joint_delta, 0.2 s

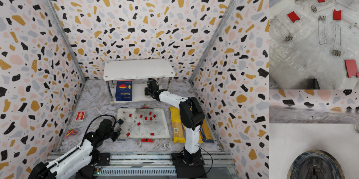R joints 28 117 84 -9 18 15, 509 -86 129, 77 6 -63, 9 -100 1, 6. L joints -32 43 10 -13 12 12, 179 147 59, 47 -55 -69, -76 -66 1, 0. Camera -127 57 864, 65 -2 -76, -1 -100 1

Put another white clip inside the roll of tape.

R494515516513498491495 L493499499497490495500
